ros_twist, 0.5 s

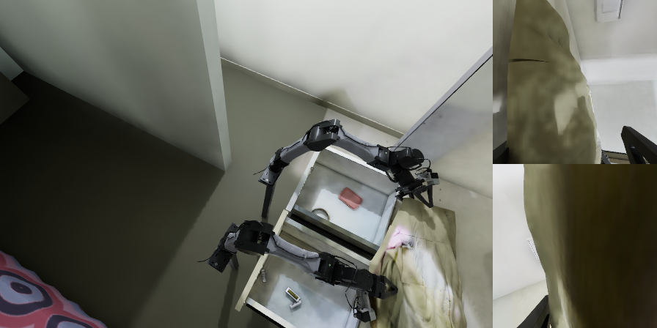R 563 -101 304, 89 31 -32, -36 8 -93, 58. L 585 238 323, 81 -55 -20, 10 -22 97, 92. Camera 177 -361 1256, -23 39 -89, 86 51 0

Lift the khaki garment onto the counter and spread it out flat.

right_twist: {linear: {x: 0.093, y: -0.014, z: -0.029}, angular: {x: -0.04, y: -0.04, z: -0.06}}
right_gripper: {position: 0.056}
left_twist: {linear: {x: 0.121, y: -0.018, z: -0.028}, angular: {x: -0.01, y: 0.02, z: -0.07}}
left_gripper: {position: 0.092}
